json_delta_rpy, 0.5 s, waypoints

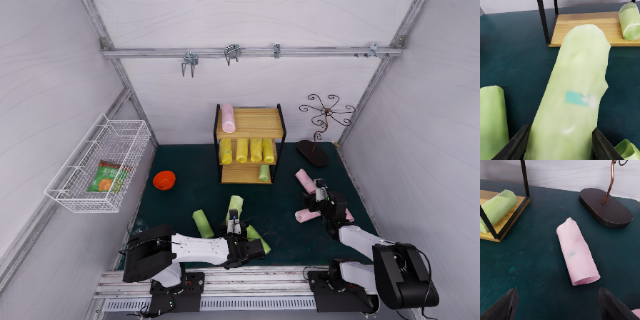R 339 -275 104, 89 12 -43, 15 -99 4, 79. L 201 96 107, 89 11 -45, 8 -99 -9, 52. Camera -133 60 892, 65 0 -76, -1 -100 -1

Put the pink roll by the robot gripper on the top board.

{"right": {"position": {"x": -107.7, "y": -139.0, "z": -21.6}, "rotation": {"roll": 1.3, "pitch": 4.0, "yaw": -2.1}, "grip": 0.86}, "left": {"position": {"x": 104.2, "y": 8.7, "z": -21.2}, "rotation": {"roll": -4.6, "pitch": -6.4, "yaw": 7.7}, "grip": 0.14}}
